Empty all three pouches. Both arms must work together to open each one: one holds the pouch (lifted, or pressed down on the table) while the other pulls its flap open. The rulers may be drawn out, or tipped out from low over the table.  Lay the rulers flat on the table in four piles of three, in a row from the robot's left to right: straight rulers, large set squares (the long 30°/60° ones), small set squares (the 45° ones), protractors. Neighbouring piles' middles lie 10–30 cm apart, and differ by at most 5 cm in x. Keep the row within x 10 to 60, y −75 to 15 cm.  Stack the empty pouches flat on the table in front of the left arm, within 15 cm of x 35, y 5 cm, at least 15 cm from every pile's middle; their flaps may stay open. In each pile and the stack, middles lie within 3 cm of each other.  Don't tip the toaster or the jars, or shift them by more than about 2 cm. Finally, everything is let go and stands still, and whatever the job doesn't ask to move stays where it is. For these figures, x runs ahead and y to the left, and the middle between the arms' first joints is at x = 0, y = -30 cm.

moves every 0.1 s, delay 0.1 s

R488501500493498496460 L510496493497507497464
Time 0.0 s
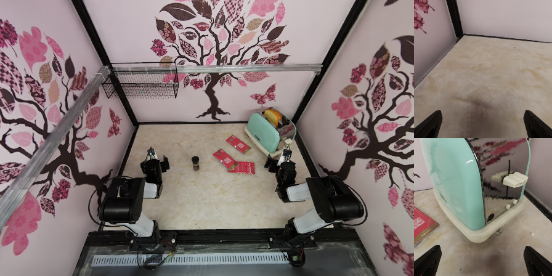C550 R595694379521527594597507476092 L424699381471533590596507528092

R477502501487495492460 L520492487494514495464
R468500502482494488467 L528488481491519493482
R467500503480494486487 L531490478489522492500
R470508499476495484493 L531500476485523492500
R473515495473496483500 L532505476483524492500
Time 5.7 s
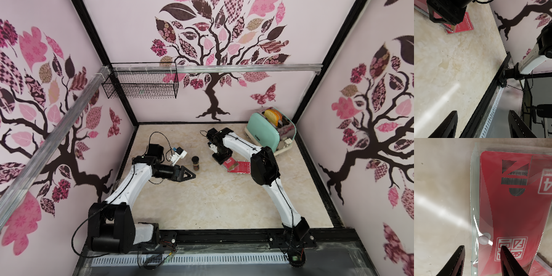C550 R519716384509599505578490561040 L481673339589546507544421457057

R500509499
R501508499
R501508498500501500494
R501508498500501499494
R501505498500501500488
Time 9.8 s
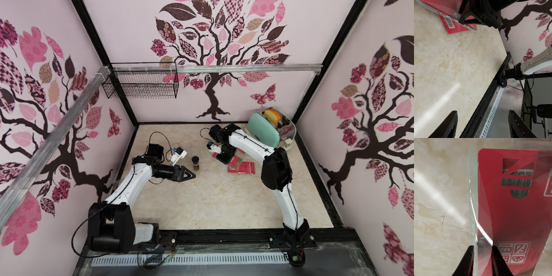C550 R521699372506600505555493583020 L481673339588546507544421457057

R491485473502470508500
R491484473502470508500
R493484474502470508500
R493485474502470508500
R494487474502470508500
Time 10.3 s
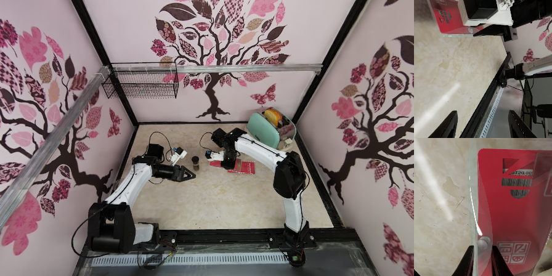C550 R521693362499600507524494597020 L481673339588546507544421457057

R493488473502470507500
R493487473502470507500
R493487472502470507500
R494488472502470507500
R495488472503470507500
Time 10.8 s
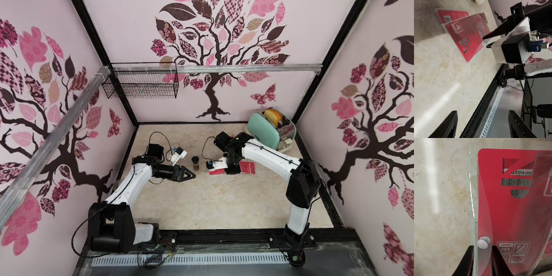C550 R520689353493599508493492599020 L481673339588546507544421457057

R495489472503470507500
R495489472503470507500
R494489471503470507500
R494489471503470507500
R495489469503470507500 L509497494494504498500
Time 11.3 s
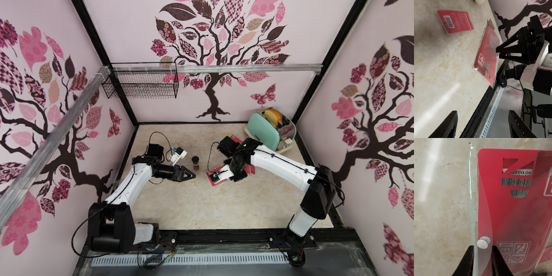C550 R521683341485599509457486589020 L481673339588546507544421457057

R495489469504470506500 L517494488488508495500
R496490471504470506500 L523490482482511492500
R495492473504470506500 L525487477479512490500
R496493474504471505500 L524484475477512489500
R496494474505471505500 L524483475475511490500
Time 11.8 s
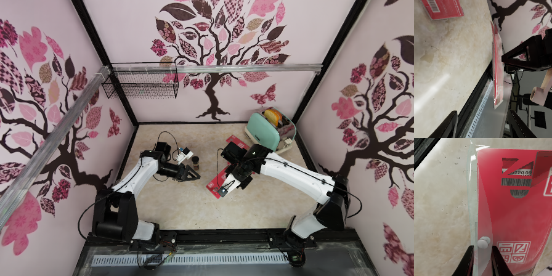C550 R521678330478597509430478568020 L488673336590543491538414465057

R496493473505470505500 L523482476474510491500
R497492473505470505500 L522482476473509492500
R496495480503478505500 L523487478480506493500
R496499487500487503500 L525492480486502495500
R497503492498493502500 L525495483491499496500
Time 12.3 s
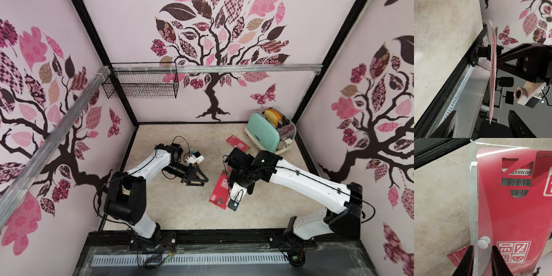C550 R520674323472596509414471542020 L496670329589533470529406483057

R496504493497496502500 L523496488494498496500
R496504493497497502500 L520495495496497496500
R496504493497497502500 L514495500496498496500
R496503495497498502500 L511497499496498497500
R496501497 L509496497497499497500
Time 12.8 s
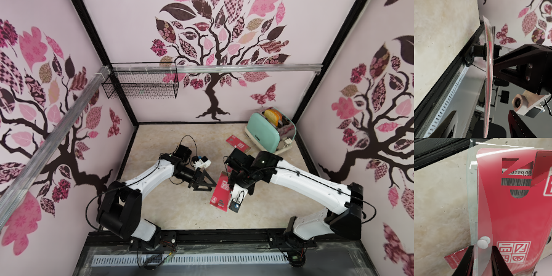C550 R520674321471596507412471538020 L504671325590531468528405488057

R497500498 L509498493497500497500
L509497493498500497500
L509497493
L509497494
L507497495
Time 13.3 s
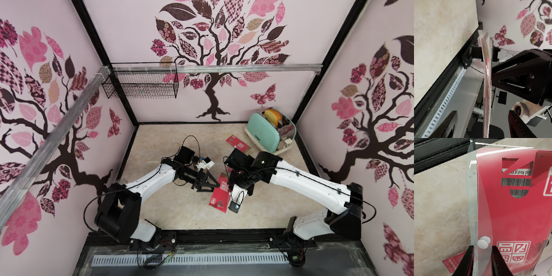C550 R519675320470595505412470537020 L508672324590529468527404490057

L503497497
L501498497
L499498497
L499499496
L499499495499500500494
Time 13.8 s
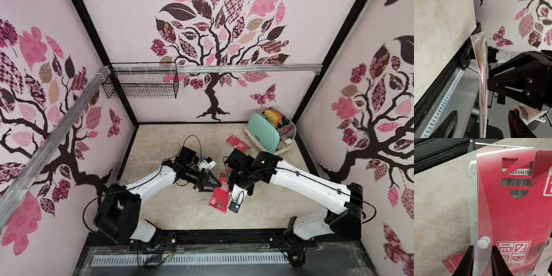C550 R519675320469595505412470537020 L510671324591528468526404490057

L499499496500500500494
L500499498500500500488
L500500499500500500488
L500501499500500500488
L500501499500500500488
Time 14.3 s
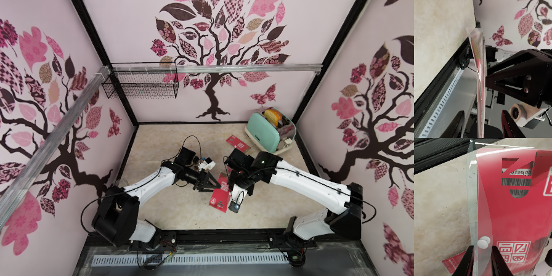C550 R519675320469595505412470537020 L509671323591527468526404491039

L500500500500500500488
L500500500500500500488
L500500501500500500488
L500500501500500500488
L500500501500500500490
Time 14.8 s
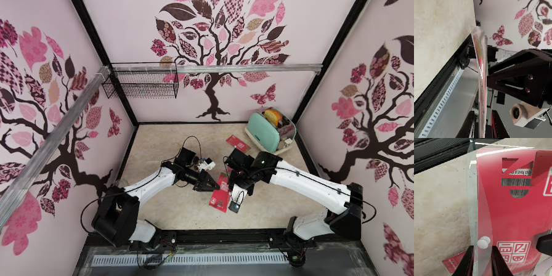C550 R519675320469595505412470537020 L509671322591527468526404491016

L500500500500500500492
L500499500500500500494
L500499500500500500495
L500499500500500500495
L500499500500500500495
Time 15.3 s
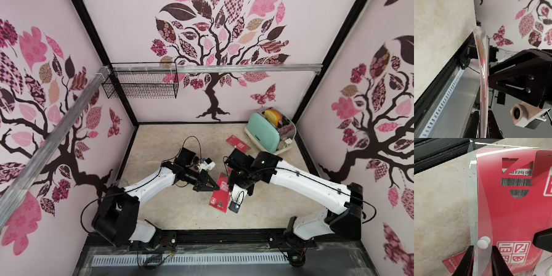C550 R519675320469595506412470537020 L509671322591528468526404491008

L500499500500500500504
hold
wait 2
R501500500503500507500 L500500500499500498500
R502500500506500514500 L499502501498500496500
R502499500508500520500 L499502501497500493500
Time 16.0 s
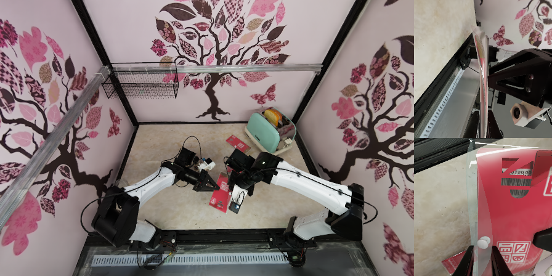C550 R520675320467594507413466537020 L510672322591528468526404490009

R500496501508499522500 L499501500496501492500
R499496501508498523500 L498501501495500491500
R498496502508498523500 L497502502495500491500
R498496502509498524500 L497501502496500490500
R498495503510498524500 L497500503497500490500
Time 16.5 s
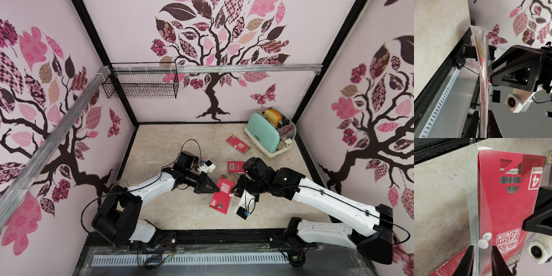C550 R521675319442580516427440532020 L510674321592519467518402494009

R498495503510499523500 L497499504497500490500
R498495504510499523500 L497498505497500490500
R498495504510499523500 L498498505497501490500
R498495504510499523500 L498498505497501491500
R498497503508499517524 L497494504499500493500
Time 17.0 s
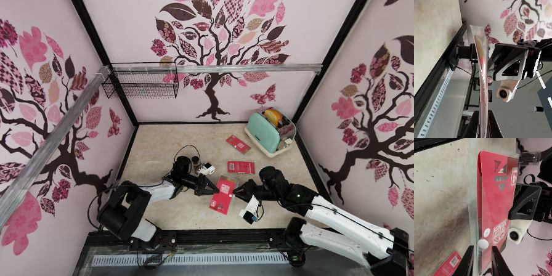C550 R523675318422557524448418525020 L510676321594508467508400499009

R498499502506498511524 L496491503500500495500
R498499502504498507515 L496489502503499496500
R500500503504499505500 L498495501503500497500
R501502502504499504500 L498500502
R502504502503499504500 L498502502
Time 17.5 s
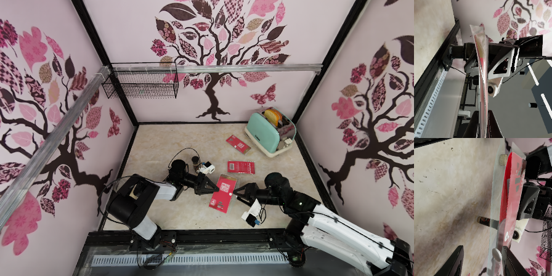C550 R524678317416548526456413521043 L509673322594503466503400500009

R503507502503499503500 L498502502
R503507501503499503500 L499502501
R503506501503499503500 L500501501
R503506501503499503500
R510500499502499502500
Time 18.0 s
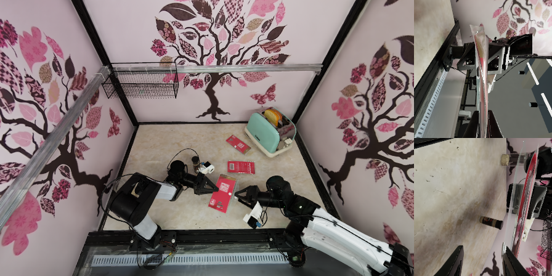C550 R526682317415546527458412520043 L509674322594503466503400500009

R517495497
R525491496497501500540
R528489495493502500540
R522488496487505500529 L500489501500496499500
R515487497483507501509 L501478502499493497500
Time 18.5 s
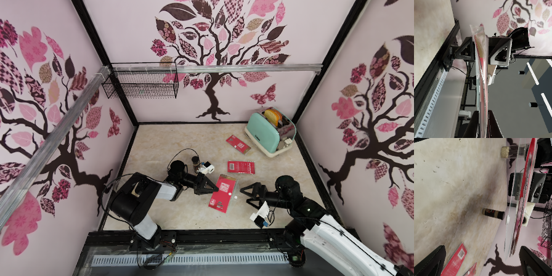C550 R535680318417546532460412525085 L509674322594503466503400500009

R509490497482508501505 L501463502499489494500
R508493500481510502500 L502453503499486492500
R507494503482511502500 L503450503498485491500
R507493505482511502500 L504449504497484489500
R507492506482512502500 L505451505495484488500
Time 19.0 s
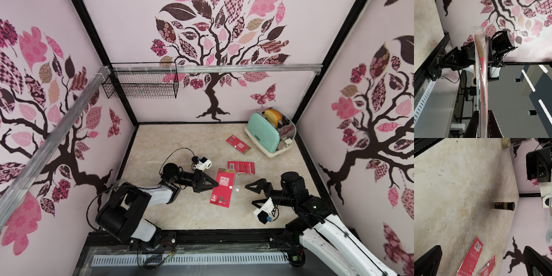C550 R539679319421553531464419546091 L508660323597496478495400498009

R506491507484511502500 L504459506494485489500
R507491506484511503500 L503458507494485487500
R508491507483512503500 L503455508494484485500
R506491506486510503500 L503463507494486487500
R506490506485512503500 L502459508496485485500
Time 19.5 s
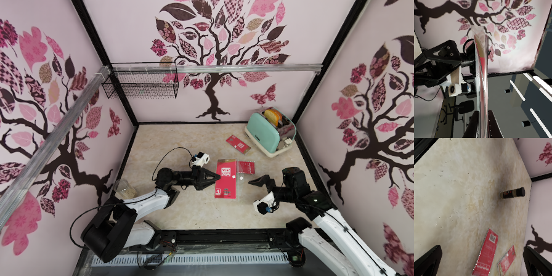C550 R543678322426559532473430566091 L509645323598481494481402498009

R508490507484514503500 L501455509496484483500
R507490507487512503500 L501463509497487485500
R508491508486514502500 L500457509498486483500
R509492509485516502500 L499450510500485481500
R508492508488513501500 L499454506501488483500
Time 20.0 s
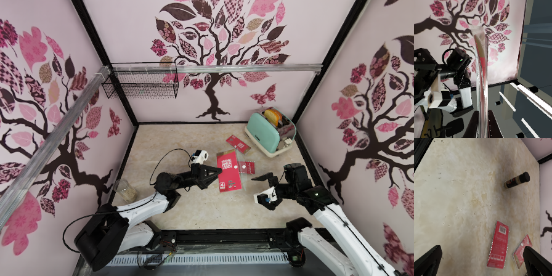C550 R545677324429563532483441579091 L510635325594468507468405498009

R510492510487515501500 L496450505503486481500
R512493511485517500500 L495448506504485479500
R514492513483520500500 L496449504506486480500
R515492514483522500500 L494451504506486481500
R516493513483523500500 L494466504522476491500
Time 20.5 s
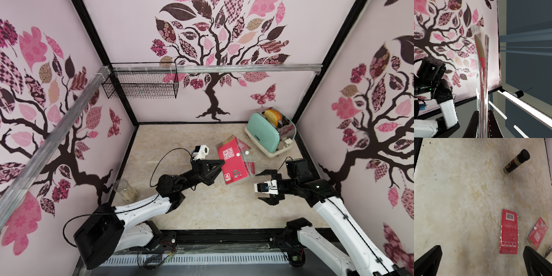C550 R549676328435569533499457590091 L512621326585451518451413492009

R517493514484524500500 L495479503538466500500
R518492515484525500500 L495485502551458507500
R519492515484525499500 L497487501558454511500
R521492516484526499500 L498488499562452513500
R522492517485526499500 L498488499564450514500
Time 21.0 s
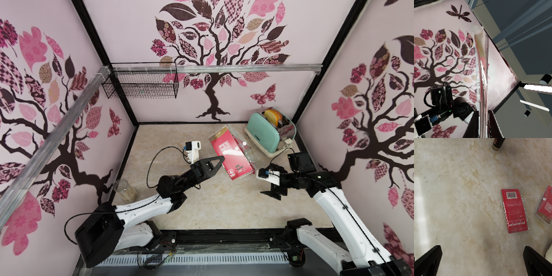C550 R555674333445576534525476594091 L511616327578443524464427443009

R521492516486526499500 L498488499564450514500
R519492514487526499500 L499489499565450515500
R517493513489526499500 L499489499562452514500
R517494512490524499500 L499489499556456513500
R515493511492521499500 L500490498548463511500
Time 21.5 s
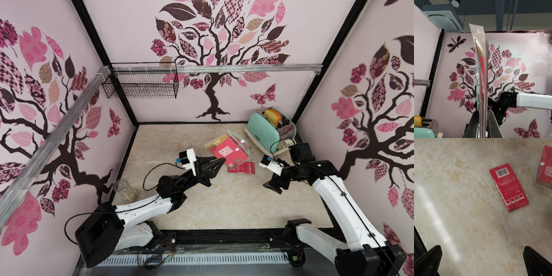C550 R563674339458585533554494584091 L511616326577441522525495403009

R514493511494518499500 L500490499540469508500
R512494510495516499500 L499490499535473507500
R512494509495515499500 L499490499532475506500
R511493510496514499500 L500490499530476506500
R510493509497512499500 L500490498526480505500
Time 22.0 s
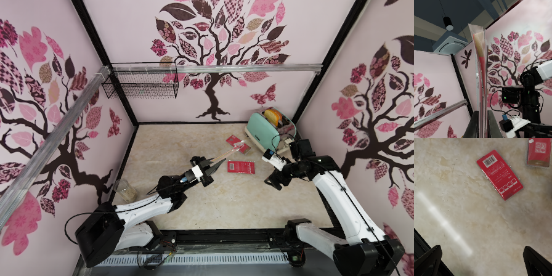C550 R567673341466588533568499573091 L512617325577440521551539423009

R508494507498509499500 L500490499535472507500
R506494506499506500500 L499490499545464510500
R504495506500504500500 L499490499554457513500
R504495506501503500500 L499490500558453514500
R503494505 L499491500543465510500
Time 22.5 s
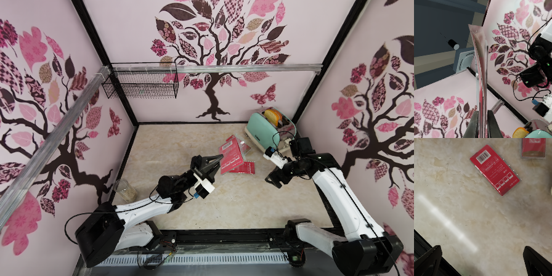C550 R569673342469590532574501567091 L512617326578440520563571469009

R503494505 L499490500527478505500
R502495505 L499491500514488502500
R502497503 L499490499507494500500
L500490499503497499500
L500491499502498498500
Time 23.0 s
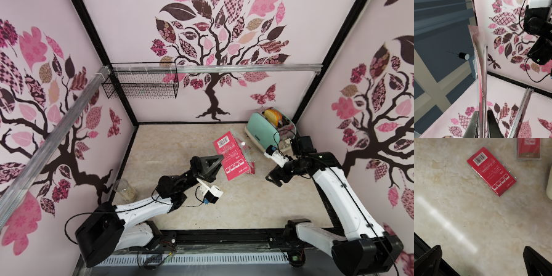C550 R570672343470589534576501565091 L512617327578441520557581516009

L499492500
L499495500
L499497500
L499498500
hold
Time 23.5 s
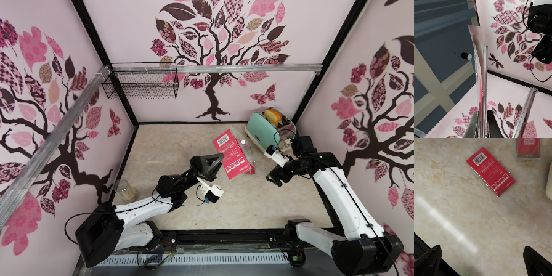C550 R570672344470589534576501565091 L512615327577439520558579518009

hold
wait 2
L500509503498498503500
L501517505497496506500
L501532509495492511500
L502547513494488515500
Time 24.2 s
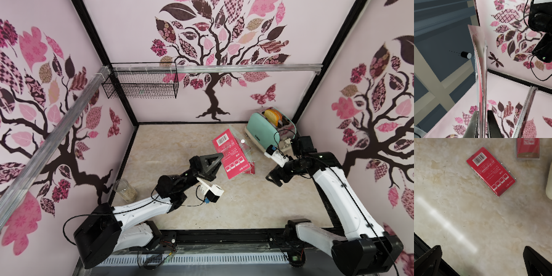C550 R570672344470589534576501565091 L511616327577440522557580519009

L504549514493489515500
L505552515493488516500
L504553516493487516500
L502549513494488515500
L501550514494487515500
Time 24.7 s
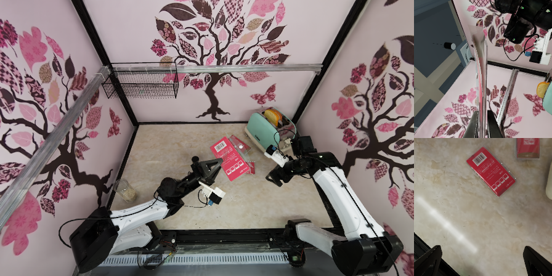C550 R570672344470589534576501565091 L512629331581454535542589518009

L500551514494487515500
L499548512494488514500
L499551513493487514500
L499553514493486513500
L500554514493487513500
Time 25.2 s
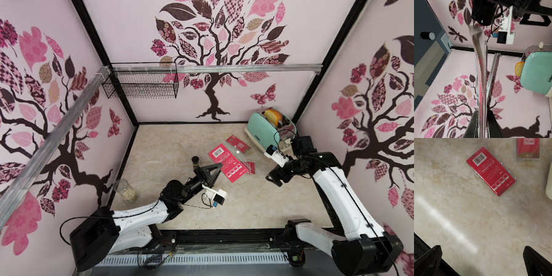C550 R570672344470589534576501565091 L512646336581472552524596515009

L499556515492486513500
L497551514493486511500
L496548513493487510500
L495548513494487509500
L494545513495486507500
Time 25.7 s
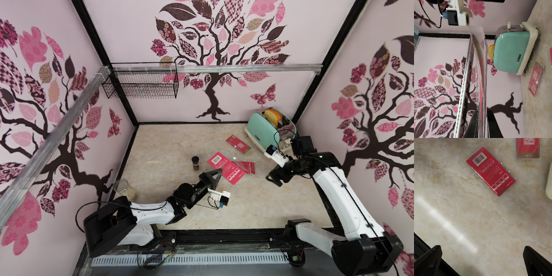C550 R570672344470589534576501565091 L513666341574492567505600506009

L494545511495486506500
L494543511495486504500
L493540512496486502500
L493539512496485501500
L494536512497485498500
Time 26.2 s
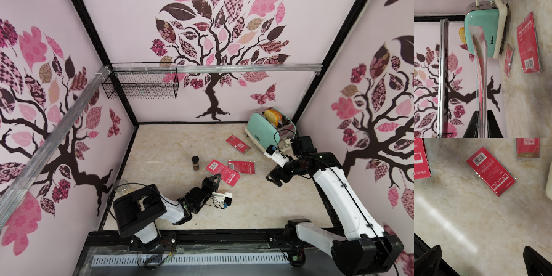C550 R570672344470589534576501565091 L512688346561509579490599496009

L497531513498486496500
L498529514498486494500
L497528512497488495500
L497528509496490495500
L497526505495493497500
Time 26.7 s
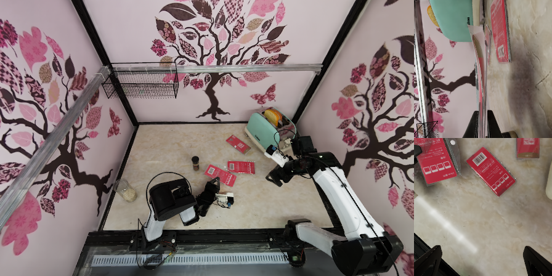C550 R570672344470589534576501565091 L511704351546516587486598489009

L498526502493496498500
L497519498492498499500
L496517494490500501500
L495515492488500503500
L495510490488501503500
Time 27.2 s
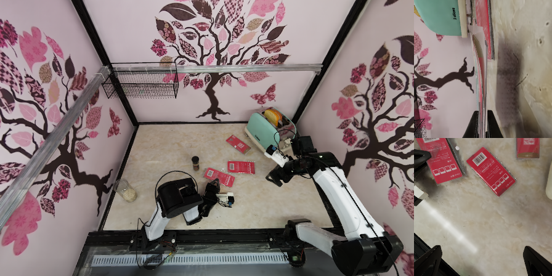C550 R570672344470589534576501565091 L510712352540524588486597480009

L494506486489501502500
L493508482490502502500
L490511478491502503500
L487511476491502504500
L485510476492501504500
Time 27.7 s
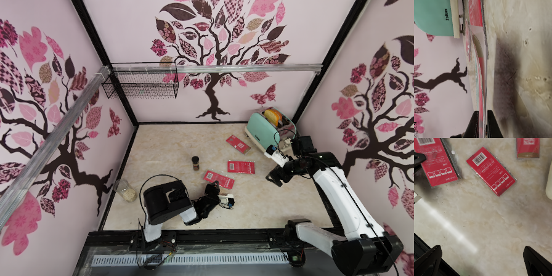C550 R570672344470589534576501565091 L509712347540533586484594471009

L485507478493500503500
L484507479493499503500
L483508479493499503500
L482508479493499504500
L482508480493499504500
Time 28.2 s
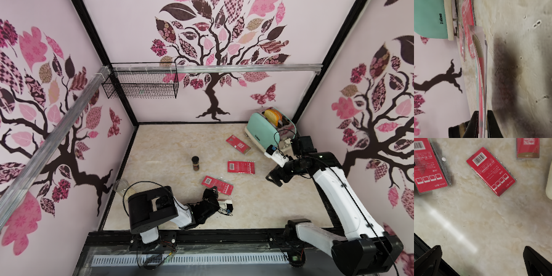C550 R570672344470589534576501565091 L507710339540539583481592465009

L481509480492498505500
L481509480492498505500
L480510480492498505500
L480511481492498506500
L479511481492498506500
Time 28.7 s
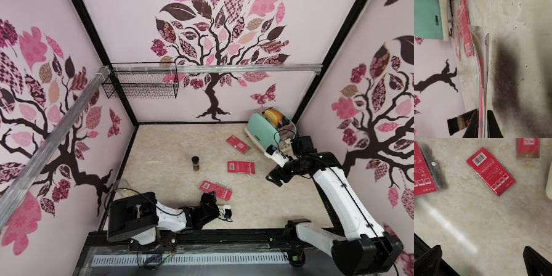C550 R570672344470589534576501565091 L504708332540545580480589459009

L480511481492498506500
L481509481493498506500
L482508482493498506500
L483506483492498506500
L485503485490498506500
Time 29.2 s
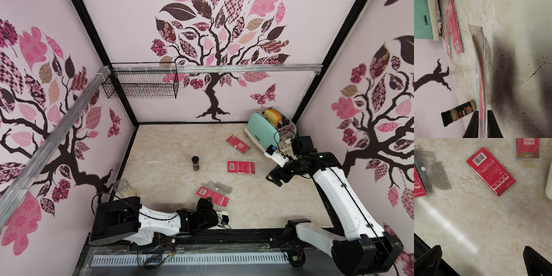C550 R570672344470589534576501565091 L500709324538553576475585453009

L485501485489498506500
L486502484487498507500
L486505481485499508500
L485507480484500509500
L484508480483500510500
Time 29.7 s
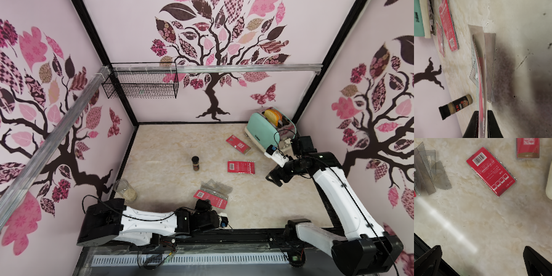C550 R570672344470589534576501565091 L497704320534562571473579444009

L484507479483500510500
L485507479483500509500
L484506478483500509500
L484507478485500508500
L485507477487501507500
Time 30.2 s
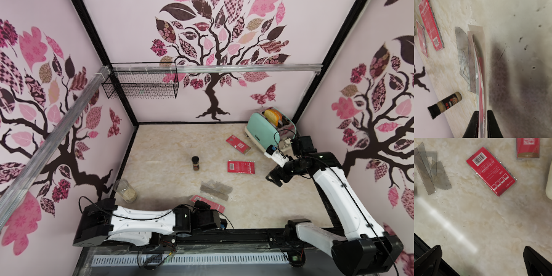C550 R570672344470589534576501565091 L494702314529574560468567433009

L485508477490501506500
L485508478492500505500
L486507479493499504500
L487506480494498504500
L488496484494498503500
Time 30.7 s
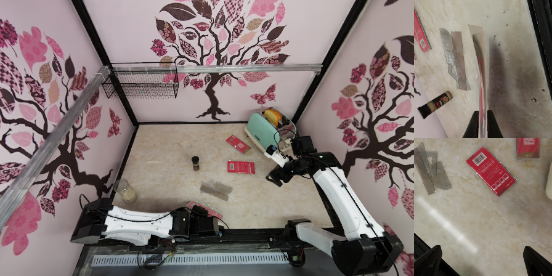C550 R570672344470589534576501565091 L491703306526580554464560429009

L489487487495498503500
L490477491500498500500
L490473491505498499500
L487474492513498497500
L485474496519496496500
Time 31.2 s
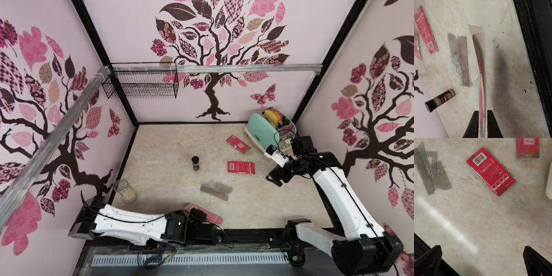C550 R570672344470589534576501565091 L491695302530579553465561429009

L485473499523495494500
L486470502525493492500
L487468504526493491500
L487467504528493490500
L488476508521494493500
